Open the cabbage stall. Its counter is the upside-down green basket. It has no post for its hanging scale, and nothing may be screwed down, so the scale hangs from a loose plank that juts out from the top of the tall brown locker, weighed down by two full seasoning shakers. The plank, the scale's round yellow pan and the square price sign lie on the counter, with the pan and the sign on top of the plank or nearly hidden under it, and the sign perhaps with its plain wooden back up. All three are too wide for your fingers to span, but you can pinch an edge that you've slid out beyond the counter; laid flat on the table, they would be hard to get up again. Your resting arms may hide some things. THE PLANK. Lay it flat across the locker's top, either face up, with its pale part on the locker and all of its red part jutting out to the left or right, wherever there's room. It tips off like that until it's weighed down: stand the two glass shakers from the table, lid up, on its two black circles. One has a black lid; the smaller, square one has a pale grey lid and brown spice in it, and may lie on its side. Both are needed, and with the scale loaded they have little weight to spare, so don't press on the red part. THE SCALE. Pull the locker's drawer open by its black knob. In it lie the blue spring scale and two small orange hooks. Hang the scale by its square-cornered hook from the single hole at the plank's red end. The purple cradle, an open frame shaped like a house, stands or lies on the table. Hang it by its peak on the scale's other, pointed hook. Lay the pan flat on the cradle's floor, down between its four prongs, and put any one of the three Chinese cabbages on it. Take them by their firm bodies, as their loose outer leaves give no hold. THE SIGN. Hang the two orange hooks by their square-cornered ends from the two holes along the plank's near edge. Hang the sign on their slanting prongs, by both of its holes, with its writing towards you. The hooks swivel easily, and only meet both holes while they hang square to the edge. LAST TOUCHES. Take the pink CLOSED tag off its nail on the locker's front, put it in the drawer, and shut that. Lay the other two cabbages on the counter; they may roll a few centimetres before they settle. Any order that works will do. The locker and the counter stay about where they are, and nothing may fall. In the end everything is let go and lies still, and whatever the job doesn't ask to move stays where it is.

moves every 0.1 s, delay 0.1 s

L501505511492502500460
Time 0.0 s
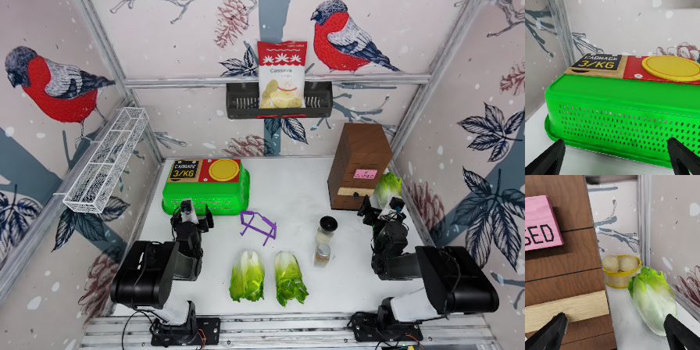C549 R601681376524501597596514476093 L431693376480518596598502520092

L503511521483503500460
L504505535481504499466
L504499541481505499486
L503503540479505499493
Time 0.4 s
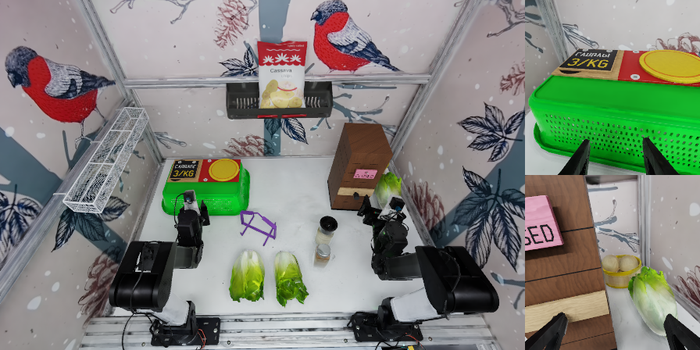C549 R601681376524501597596514476093 L432691387483528594599503516040

L502510528480504499500
L502516527479504500500
L502518528479504500500
L502511536481505500500
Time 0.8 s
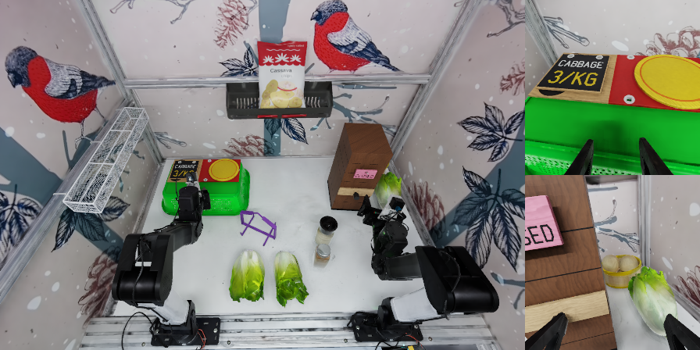C549 R601681376524501597596514476093 L433690398487543589599504512040

L501506529485504500500
L501505528485504499500
L501507530483504499500
L501506534483505499500
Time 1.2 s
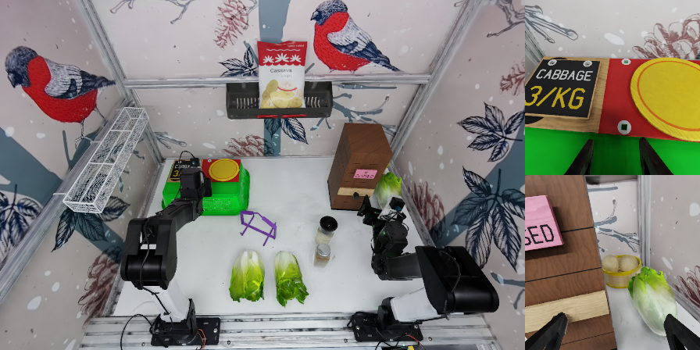C549 R601681376524501597596514476093 L434688413492555583600504507040

L500505535483505498500
L500505533482505498500
L500506532482504498500
L501505531484504498500
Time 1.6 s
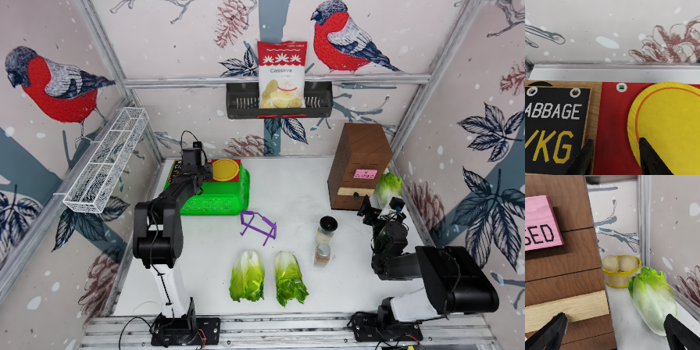C549 R601681376524501597596514476093 L434685426495563578600503504040

L500505528485504498500
L499505526487503498500
L498507514489502499500
L497511510492502499500
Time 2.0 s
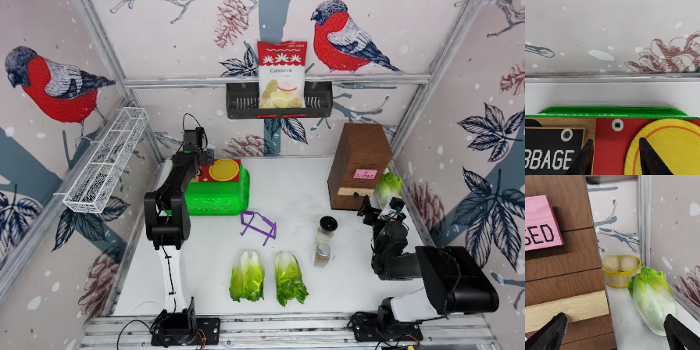C549 R601681376524501597596514476093 L435683438499569573600501501040

L498513510495501500500
L497510516498501500500
L496508516500501500500
L496506510
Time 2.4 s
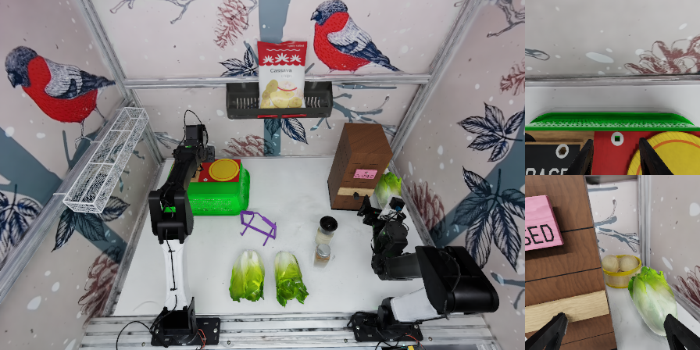C549 R601681376524501597596514476093 L435685442500570572600500500040

L496507507
L496508506
L496510507
L496512508
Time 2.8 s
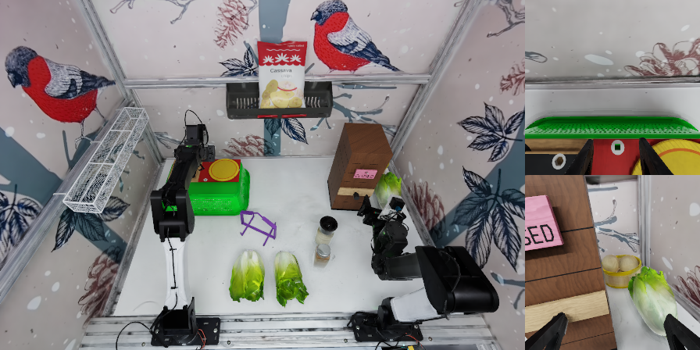C549 R601681376524501597596514476093 L435686443500570572600500500040

L496512509
L496509509
L496506508
L496502507
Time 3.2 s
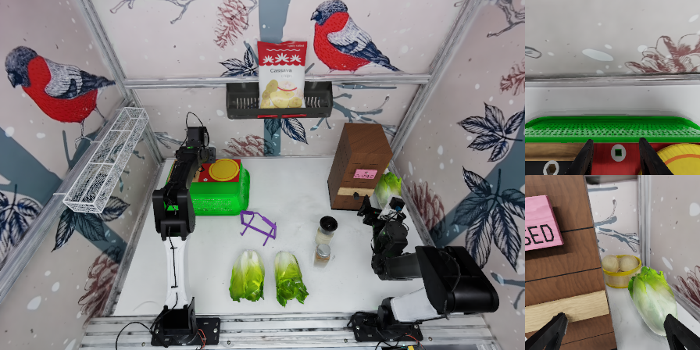C549 R601681376524501597596514476093 L435690443500571570600500500040

L496499507
L496498507
L496499507
L496500506
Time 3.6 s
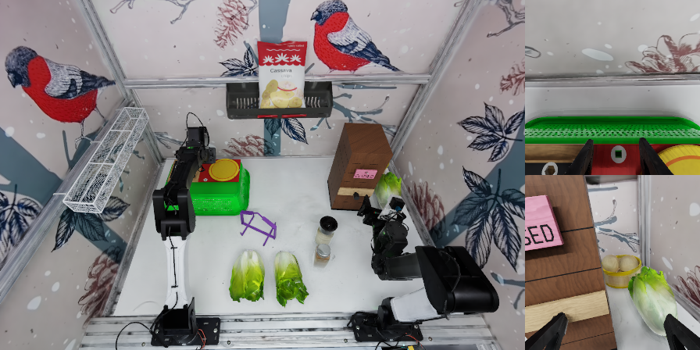C549 R601681376524501597596514476093 L435689444500571571600500500040

L497502504
L498502502
hold
L501498501
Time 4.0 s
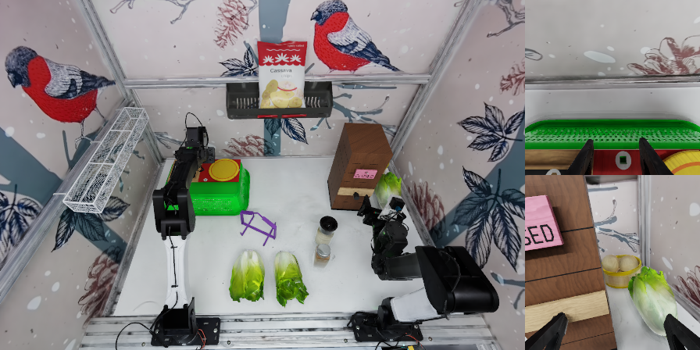C549 R601681376524501597596514476093 L434690445500570571600500499040

L500498501
hold
hold
hold
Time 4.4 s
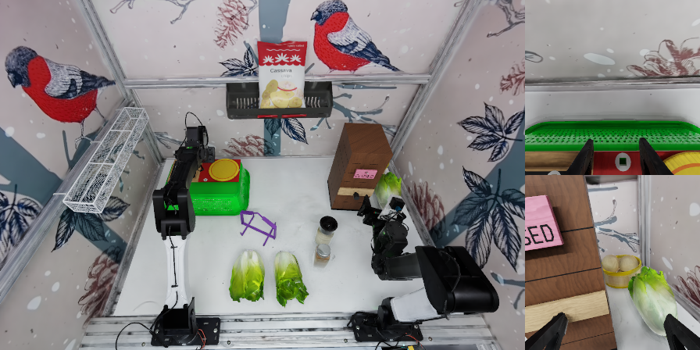C549 R601681376524501597596514476093 L434689445500570572600501499040

hold
L501504501501500500500
L501507503502500500500
L501512502
L501518499
L501522497
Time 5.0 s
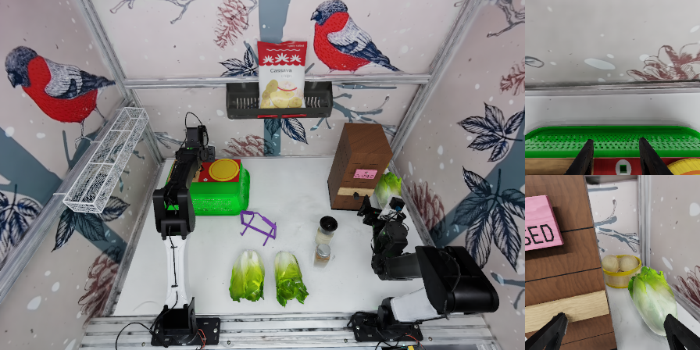C549 R601681376524501597596514476093 L434691446500568574600501499040

L501522496497500500500
L501516496
L501511497
L501509492499500500500
